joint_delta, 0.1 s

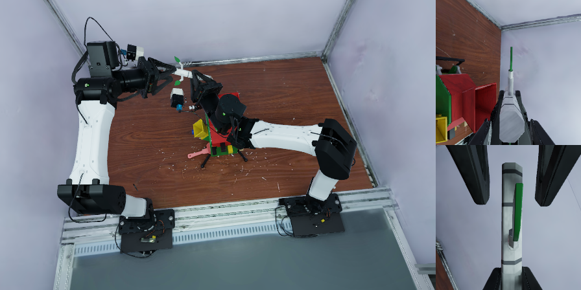R joints 59 97 70 40 34 -74, 342 79 361, 90 40 17, 2 -41 91, 16. L joints -5 81 96 -52 50 -50, 329 149 393, 44 -81 -38, 3 -41 91, 33. Camera -199 45 936, 46 -2 -89, -9 -100 -2

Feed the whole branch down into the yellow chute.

R500500500500500500484 L478489466557476468499
